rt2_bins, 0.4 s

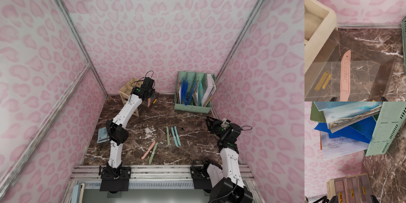R 297 -344 213, 93 26 -26, -25 -7 -97, 33. L 497 71 281, 69 -14 -72, -8 -99 12, 44. Camera -93 40 898, 63 2 -77, 0 -100 -2

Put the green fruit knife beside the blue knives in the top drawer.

0 128 128 128 128 128 128 165 90 106 125 137 139 131 136
